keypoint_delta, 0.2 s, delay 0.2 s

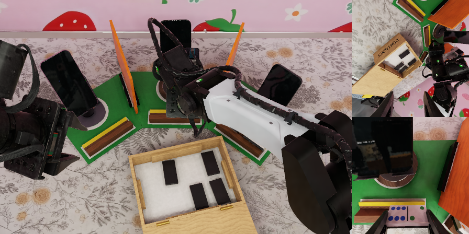R 27 699 472, -2 85 53, 100 3 -1, 53. L -155 482 255, 41 85 34, 25 -46 85, 42. Camera 759, 0 85 53, 100 0 0

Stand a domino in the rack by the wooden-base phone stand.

R500516499515505494493502494 L500500500500500500500500500
